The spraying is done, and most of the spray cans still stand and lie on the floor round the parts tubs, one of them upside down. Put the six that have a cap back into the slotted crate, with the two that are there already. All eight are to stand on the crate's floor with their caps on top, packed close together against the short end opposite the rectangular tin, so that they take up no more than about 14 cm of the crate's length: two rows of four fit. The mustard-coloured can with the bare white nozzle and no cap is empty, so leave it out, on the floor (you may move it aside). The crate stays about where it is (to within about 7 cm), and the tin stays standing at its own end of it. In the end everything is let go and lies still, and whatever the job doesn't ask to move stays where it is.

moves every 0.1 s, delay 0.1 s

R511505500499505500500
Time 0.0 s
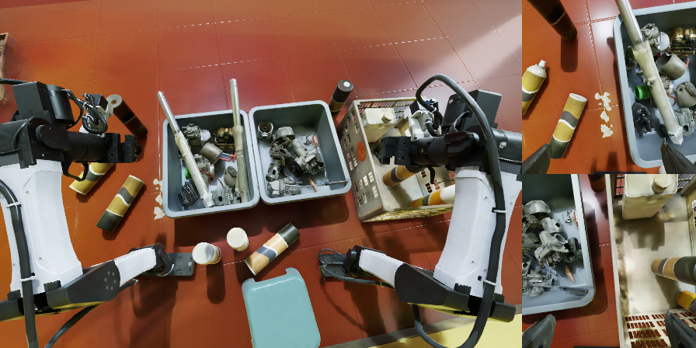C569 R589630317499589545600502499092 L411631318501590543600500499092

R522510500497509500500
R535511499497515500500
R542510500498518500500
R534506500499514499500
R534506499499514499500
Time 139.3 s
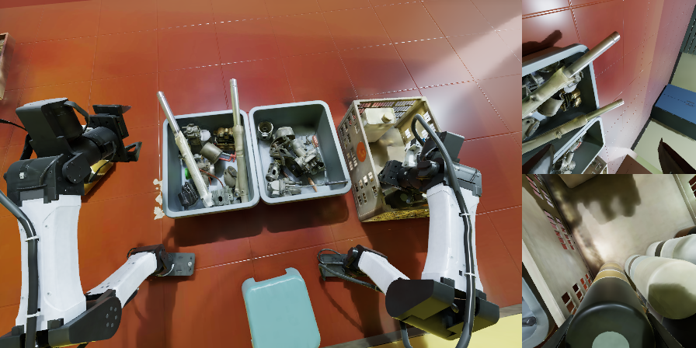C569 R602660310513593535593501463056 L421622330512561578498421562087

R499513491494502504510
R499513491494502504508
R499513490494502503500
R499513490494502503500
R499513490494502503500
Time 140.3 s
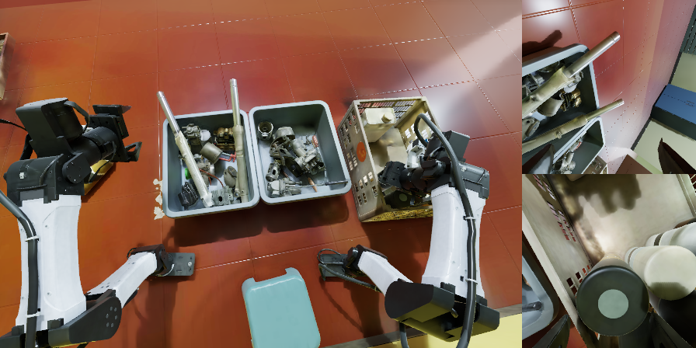C569 R601656306511594531593501463066 L421622330512561578498421562087

R507455507499502501512
R508453511501502500516
R507457511502501499510
R506462509503501499505
R506465508505501498500
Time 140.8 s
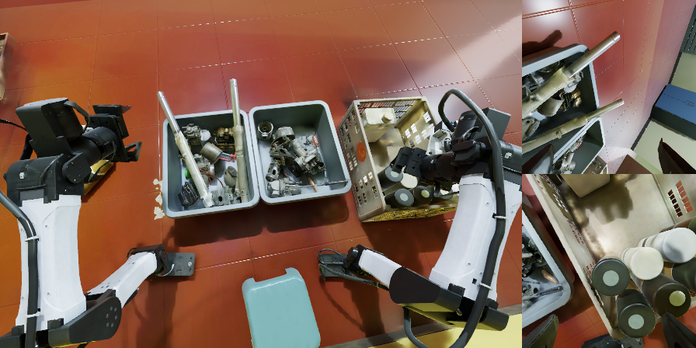C569 R602636307512593533593501462087 L421622330512561578498421562087

R505479506503501499500
R504493504
R503503503496501502500
R504505503496501502500
R504504504497501502500
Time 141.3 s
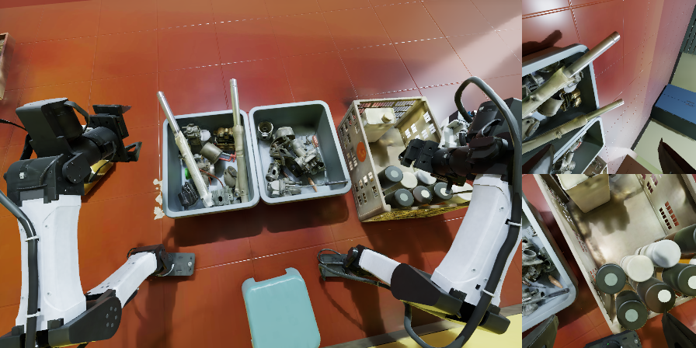C569 R602628308515591539593501462087 L421622330512561578498421562087

R504504503497501502500
R504504503497501502500
R503504503497501502500
R503504503497501502500
R503504504497501502500
R503504503497501502500
R503504503497501502500
R503504503497501501500
R503504503497501501500
R503504503497501502500
R503504503497501501500
R503504503497501501500
R503504503497501502500
R503504503497501502500
R503504503497501501500
R503504503497501501500
R503504503497501501500
R503504503497501502500
R503504503497501502500
R503503503497501501500
R502502502
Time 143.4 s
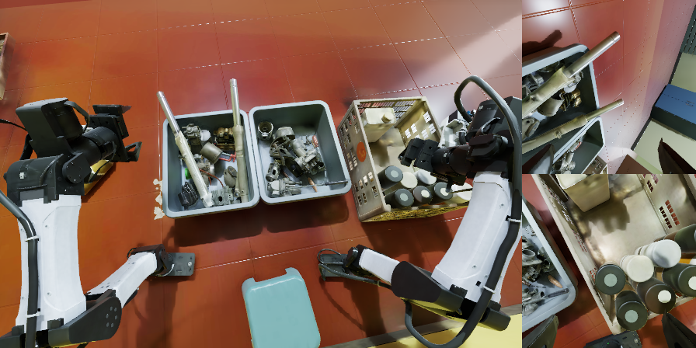C569 R602628308514592538592501462087 L421622330512561578498421562087

R502502502
R502502502
R502502502
R502502502
R502503502
R502503502
R502503502
R501502501
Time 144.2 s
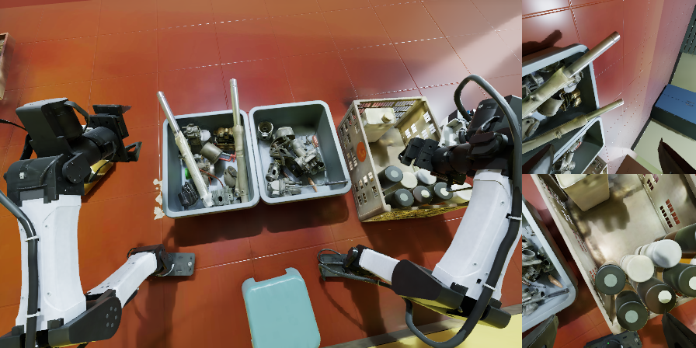C569 R602629309514592537592502462087 L421622330512561578498421562087

R501502501
R501502501
R501501501
R501501501
hold
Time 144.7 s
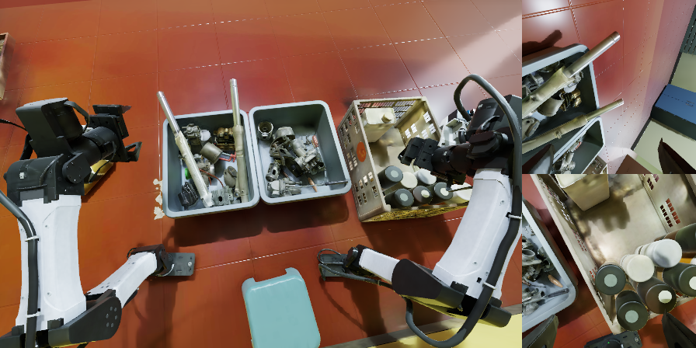C569 R602629309514592537592502461087 L421622330512561578498421562087

done
